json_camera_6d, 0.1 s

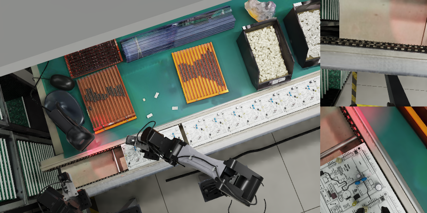R -68 151 1269, -54 4 84, 19 -97 18, 18. L -301 340 1191, -7 4 100, 91 -41 8, 30. Camera 1337, 0 -19 -98
{"right": {"position": [-0.068, 0.151, 1.269], "rotation": [-0.819, -0.258, -0.513, 0.194, -0.965, 0.176], "gripper": 0.018}, "left": {"position": [-0.301, 0.340, 1.191], "rotation": [-0.411, -0.912, 0.004, 0.909, -0.410, 0.077], "gripper": 0.030}}

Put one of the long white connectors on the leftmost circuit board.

{"right": {"position": [-0.055, 0.130, 1.269], "rotation": [-0.843, -0.423, -0.331, 0.351, -0.900, 0.258], "gripper": 0.047}, "left": {"position": [-0.301, 0.340, 1.191], "rotation": [-0.410, -0.912, 0.005, 0.909, -0.409, 0.076], "gripper": 0.030}}
